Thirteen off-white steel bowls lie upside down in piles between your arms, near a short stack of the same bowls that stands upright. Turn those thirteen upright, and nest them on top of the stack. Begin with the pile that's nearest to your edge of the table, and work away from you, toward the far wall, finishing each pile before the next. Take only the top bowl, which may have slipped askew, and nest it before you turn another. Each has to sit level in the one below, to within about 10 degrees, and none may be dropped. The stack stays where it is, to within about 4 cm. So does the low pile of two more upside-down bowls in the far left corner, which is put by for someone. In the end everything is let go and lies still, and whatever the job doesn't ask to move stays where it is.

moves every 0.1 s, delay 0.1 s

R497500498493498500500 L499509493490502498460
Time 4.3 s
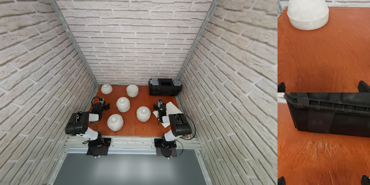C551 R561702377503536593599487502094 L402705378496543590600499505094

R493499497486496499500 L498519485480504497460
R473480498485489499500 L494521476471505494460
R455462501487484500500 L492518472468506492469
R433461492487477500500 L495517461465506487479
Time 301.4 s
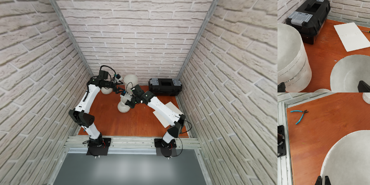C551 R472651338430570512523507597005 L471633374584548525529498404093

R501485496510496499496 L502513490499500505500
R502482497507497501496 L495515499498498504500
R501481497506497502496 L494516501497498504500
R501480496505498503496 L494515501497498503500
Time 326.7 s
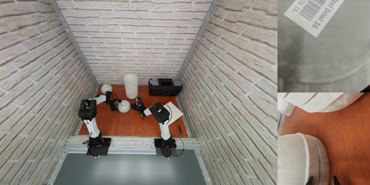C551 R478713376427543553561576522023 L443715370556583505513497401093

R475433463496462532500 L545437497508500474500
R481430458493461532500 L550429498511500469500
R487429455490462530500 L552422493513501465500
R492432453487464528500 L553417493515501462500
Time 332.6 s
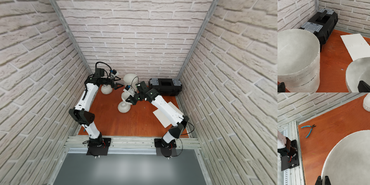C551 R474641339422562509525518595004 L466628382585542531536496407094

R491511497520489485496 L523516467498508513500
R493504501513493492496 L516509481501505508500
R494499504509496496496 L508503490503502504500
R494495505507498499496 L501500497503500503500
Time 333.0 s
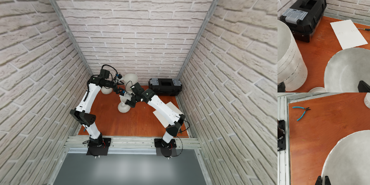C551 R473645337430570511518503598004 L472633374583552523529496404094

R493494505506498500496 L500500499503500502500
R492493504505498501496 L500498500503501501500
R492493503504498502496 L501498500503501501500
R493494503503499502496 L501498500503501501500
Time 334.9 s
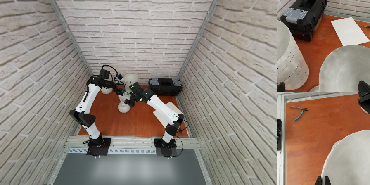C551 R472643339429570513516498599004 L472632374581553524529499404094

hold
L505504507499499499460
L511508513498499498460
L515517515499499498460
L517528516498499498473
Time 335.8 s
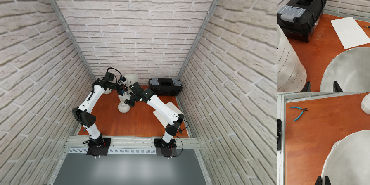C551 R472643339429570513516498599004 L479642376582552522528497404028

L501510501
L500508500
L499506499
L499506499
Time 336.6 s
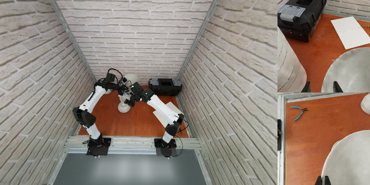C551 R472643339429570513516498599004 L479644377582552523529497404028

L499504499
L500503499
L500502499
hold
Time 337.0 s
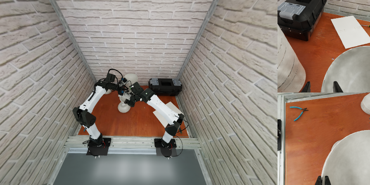C551 R472643339429570513516498599004 L479644377582553523529496404028

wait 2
L500501499500500500471
L500501500500500500472
L499501500500500500490
hold
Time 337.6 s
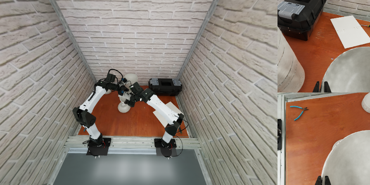C551 R472644339430570512516499599004 L479645376582553522529495404005

hold
hold
hold
hold
hold
hold
hold
hold
hold
hold
R500498500
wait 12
R502498498500500499520
R505497496499499498520
R511490493497499496515 L501498500
R517491488493499492500 L502493499501500498496
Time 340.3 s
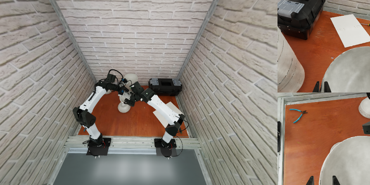C551 R471638339426566516516494599023 L479646376581554522529495404005

R521485489491500493500 L501491501500499498496
R520487490488500494500 L500490502500497497496
R516485511488504505500 L491472510501485497496
R511482528487507516500 L482454517503474496496
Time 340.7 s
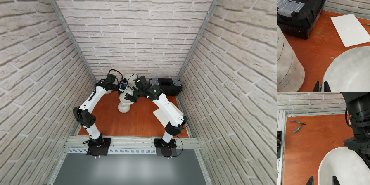C551 R476618339420556522518487598023 L479646377581554524532494405005

R515483551488509525500 L470438523509460493496
R517476563492510533500 L461426527514450491496
R526478564496508534500 L457428525516444489496
R530481560499505533500 L456437526514442489496
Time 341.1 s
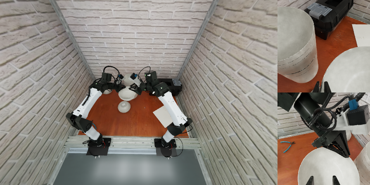C551 R486610359412532536536495593023 L468631382564550558567500426005

R537490549502501529500 L463450525512444489496
R543497542503499526500 L466457526510445489496
R548508530505498521500 L476459537510452490496
R551514522507497518500 L485453547511460491496
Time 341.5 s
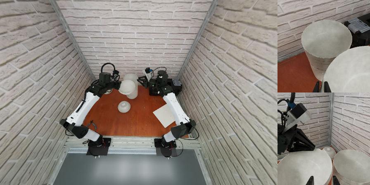C551 R503607376411503545545497589023 L461622386532544584593502464005

R549526514506497513500 L496461558509475492496
R548535511505497510500 L502478559505487494496
R534550515497498506500 L502491548503494496496
R522561521490499504500 L500493539503495496496
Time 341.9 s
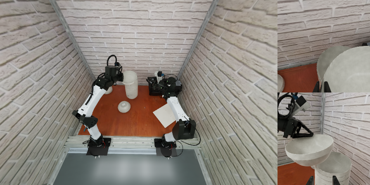C551 R521613380413487547548490587023 L463615404519538591598500480005

R509550519487498502500 L498490522504496496496
R501543518485497502500 L499485511505497495496
R500535516484498501500 L498484504505498495496
R499533514483498501500 L498483504505498495496
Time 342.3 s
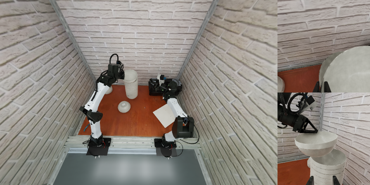C551 R523617380412484545547486587023 L463617408517539590598501481005

R500535515482499501500 L498482504506498495496
R500536516482499501500 L498482505506498495496
R500534515483499501500 L499485505505498496496
R500528511485499501500 L500488505505498496496
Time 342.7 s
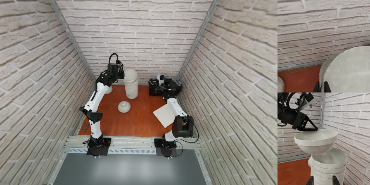C551 R523622383412486545546492588023 L462614408517537591598499482005

R500517506489500501500 L501493505504499497496
R500506501494500500500 L501499504
L500503503
L500505501
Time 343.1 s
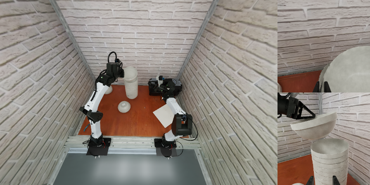C551 R523627384412491546546502589023 L462611409518533593598496483005

R500496499 L500506501
R500495498 L500505500
R500494498503500500500
R500494498503500500500 L499499499
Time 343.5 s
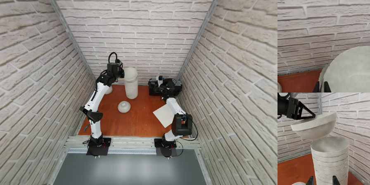C551 R523627384412491546546503589023 L463613410517534592598497483005

R500495498503500500500 L499498499
R500495498503500500500 L499497499
R500495498503500500500 L499498499
R500495498 L499498499
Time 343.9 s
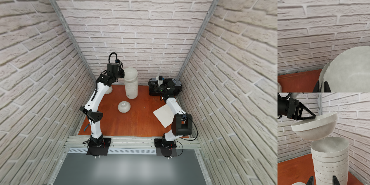C551 R523627384412491546546503589023 L463613410517534592598497483005

R500496499 L499498499
R500497499 L499498499
R500498499 L499498499
R500498499 L500498499
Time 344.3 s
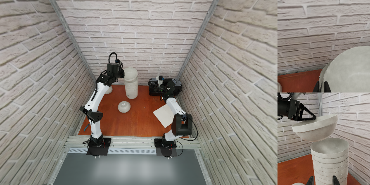C551 R523626384412490546546501589023 L462613410517534592598497483005

L500498499
L500498498
L500498499
L500498499
L502506509499501500496
L503513520498502500496
L504519529
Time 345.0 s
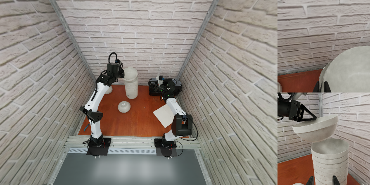C551 R523626384412490546546501589023 L462612411517533593599497483005

L506529536497502499496
L507541530494502501496
L508542524492502501496
L507539516492502502496
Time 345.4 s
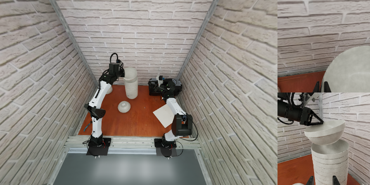C551 R523626384412490546546501589023 L461621419516537592599497484005

L506540512491502503496
L505537509491502503496
L504536507491501503496
L505533507492501503496
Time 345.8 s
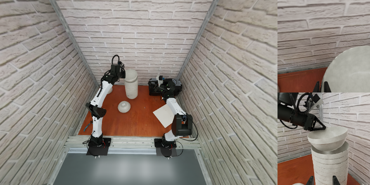C551 R523626384412490546546501589023 L462626421516540590599497484005

L505532507492501503496
L504529507492501503496
L504527506493501503496
L503521504494501502496
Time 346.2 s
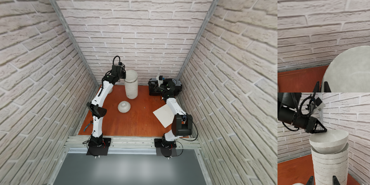C551 R523626384412490546546501589023 L463630423515543589599498484005

L502516501495501501496
L502514501496501501496
L502514501496501501496
L502513501496501501496
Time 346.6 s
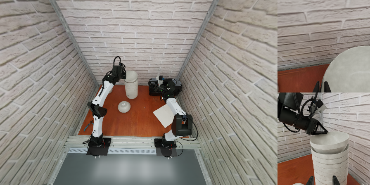C551 R523626384412490546546501589023 L463630423515544589599498484005

L502513501496501501496
L502511502497501501496
L501505501
hold
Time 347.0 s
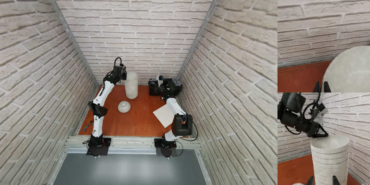C551 R523626384412490546546501589023 L463634423516547587599498483005

hold
L496496491500499500540
L494492483499499500540
R501502502498501501500 L491486460496502503540
R501503504495502501500 L489474440495504505540
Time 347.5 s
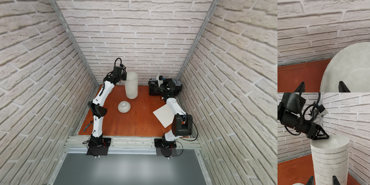C551 R523626384412490546546501589023 L462635421515549586599499483050

R492520507479503505500 L473472427491513515540
R483536510463504508500 L459476424488522525524
R473556512446507511500 L455515442482534535508
R465572511434507512500 L453552461477542541500
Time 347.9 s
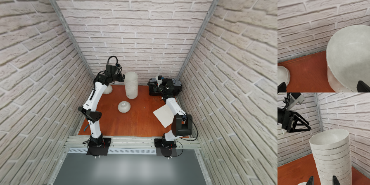C551 R519632386413497549547525585023 L452623403519555581594513469093

R465584507427510510500 L461585471473549540500
R467593505424513507500 L472599473470554535500
R469597497423516502500 L481606470471558526500
R470595488425518498500 L485605467472560518500
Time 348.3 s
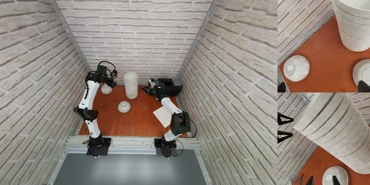C551 R507654386416525548547576544023 L437646398523579556564531430093

R473593476427521494500 L489600461477560507500
R476593468429523489500 L494592459481560498500
R478590462434524484500 L502590455485555489500
R479586460439524481500 L508587456487550483500
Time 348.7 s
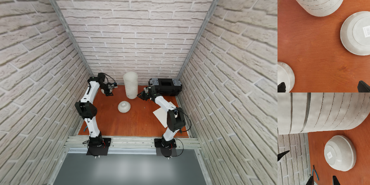C551 R496679378425559532555581479023 L430676389538590521518515403093

R478573467452520481500 L517576460489537482500
R478561474464516483500 L523562469492526483500
R480543487478509488500 L526542475493515488500
R481531496488505493500 L525528478492508491500
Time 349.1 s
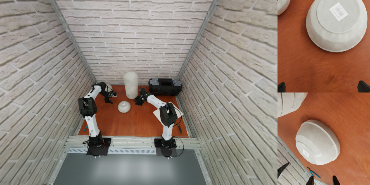C551 R486696369439578513560556443023 L431698381552586500492505400093

R490520500494503496500 L521516482493505494500
R496515499497502497500 L517511482492504495500
R499512498498501497500 L512508482492502495500
R499511498498500497500 L510508481491502496500
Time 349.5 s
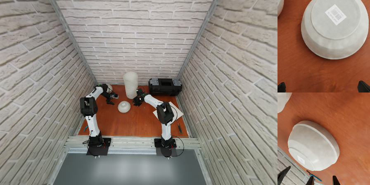C551 R484698370441580512560553440023 L434700381553585500489507401093

R499511498498500497500 L510508481491502496500
R499511497498500497500 L509507480490502496500
R499511497498500498500 L508506481491502497500
R500509497 L506504485493501498500
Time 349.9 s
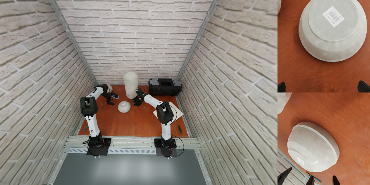C551 R484700370442581511560552440023 L436702379555583496488503401093

R501506498 L504501490495501498500
R501504498 L502499495
R501503498
R501503498
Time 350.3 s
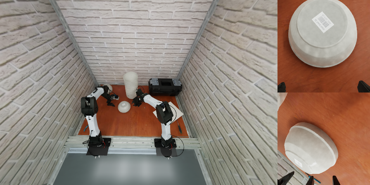C551 R484700370442581511560552439023 L437702376557582491487498401093

R501503498 L499499502
R501503499 L499499503
L499499503
L499499503
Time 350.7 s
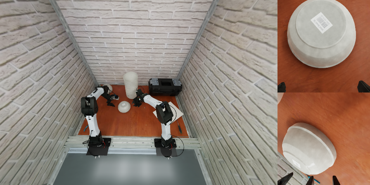C551 R484701369443581510561551439023 L437703375557582491487498401093

L499498503
L499498503
L499499502
hold
hold
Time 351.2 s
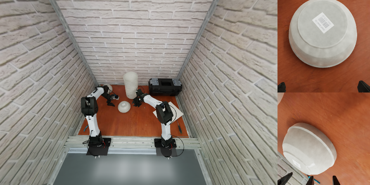C551 R484701369442581511560551439023 L437702376557582492487499401093

hold
R500512503502500501484 L499515505503499501500
R501524505504500502484 L499530509506499501500
R497535503502500501493 L502540505504499501500
R492538503 L504543501
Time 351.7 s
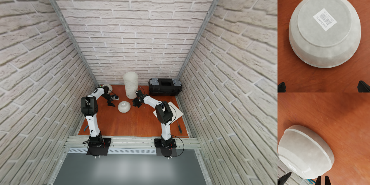C551 R484708368443581511561551439005 L437708376557582493487501401093

R488528505501500501500 L506534500501499501500
R486519503 L508526499500499501500
R486508505501501501500 L509518500
R487503507 L509514499
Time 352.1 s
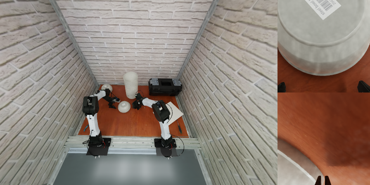C551 R481718368443581509561550439005 L439716376556582493487501401093

R490501508 L509512497499498500500
R489498510 L508511497
R490495510503501501500 L507510496
R490496508 L507509496
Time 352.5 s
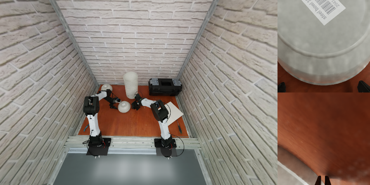C551 R480720369443582509561549438005 L441718376556582493487501401093

R492496507 L505507496
R494496506 L504505497
R495496506 L503504497
R495496505 L503504497
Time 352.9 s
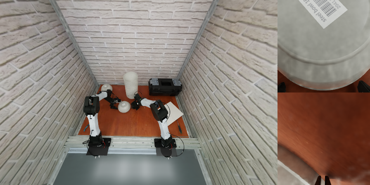C551 R479720369443581509560550438005 L442718375556582494487501401093

R495496505 L503504497
R495496505 L502503498
R496496504
R498496503
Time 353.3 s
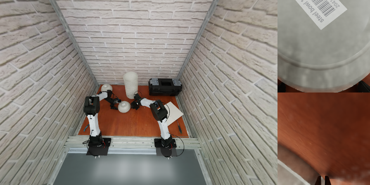C551 R478719370443581510560550438005 L442720375556582493488500401093

R499497502
R500498501
hold
hold
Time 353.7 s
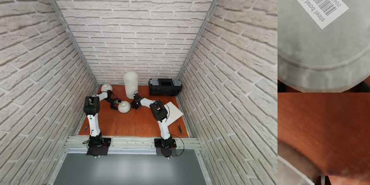C551 R478719370443581511560551438005 L442720375556582493488500401093

hold
R498500497 L505499498499502500500
R495500494500498500500 L510499496499503500500
R484491495502496504500 L516497494499504498500
R475482498505494509500 L519495493498504496500
R465472499508492514500 L528490490497505491500
R455463500510490519500 L539485487496506485500
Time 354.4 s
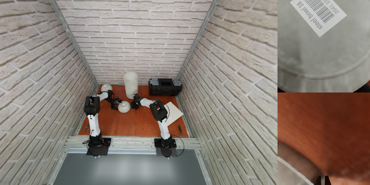C551 R477719370443582511561550438005 L443720374556582493487500401093

R456464500510490518500 L538485488496505485500
R456464500510490518500 L538485488496505486500
R456464500510490518500 L538485488496505486500
R456464500510490518500 L538485488496505486500
R456464500510490518500 L537485488496505486500
R456464500510490518500 L538485488496505486500
R456464500510490518500 L537485488496505486500
R456464500510490518500 L538485488496505486500
R460455492508486519500 L540474488497502483500
R464447483506483519500 L543463488498499481500
R469440477505480522500 L545452482499496479500
R474433471504479524500 L546442478500494477500
R475430475505481526500 L545438481503496476500
R477432479506483526500 L544440484505498476500
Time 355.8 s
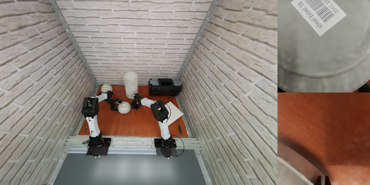C551 R479714366441580505563551441005 L445714368558581495495498400093

R473443482506485523500 L541454491504501478500
R471454483505486521500 L538465494503502479500
R469461484505486519500 L536471497502504480500
R469462484505486519500 L536472496502504481500
